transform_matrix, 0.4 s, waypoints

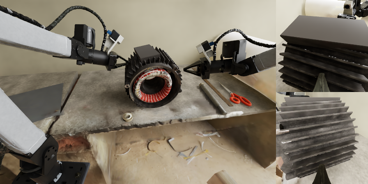R 391 -78 161, 19 96 -19, 98 -20 -2, 0. L 373 196 205, 38 -86 -34, -91 -42 4, 0. Camera -136 112 417, 80 6 -59, 5 -100 -3
right matrix: 0.059 0.980 0.187 0.391 0.183 -0.195 0.964 -0.078 0.981 -0.023 -0.191 0.161; gripper: 0.000
left matrix: 0.176 -0.907 0.382 0.373 -0.291 -0.418 -0.861 0.196 0.940 0.041 -0.337 0.205; gripper: 0.000

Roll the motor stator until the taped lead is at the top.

right matrix: 0.056 0.981 0.185 0.391 0.182 -0.193 0.964 -0.078 0.982 -0.020 -0.190 0.162
left matrix: 0.233 -0.912 0.338 0.383 -0.363 -0.404 -0.840 0.149 0.902 0.073 -0.425 0.209
